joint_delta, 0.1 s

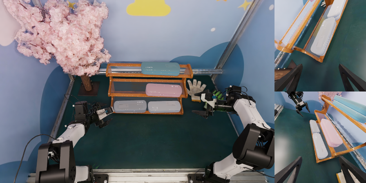R joints -19 91 72 -59 -67 -97, 340 -260 218, 39 84 -39, 91 -28 30, 92. L joints 6 79 35 1 39 66, 344 235 112, 63 -57 -52, -77 -40 -50, 92. Camera -117 72 877, 63 -2 -78, -1 -100 2

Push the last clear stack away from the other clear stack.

R500500500500500500501 L516499480418511523501
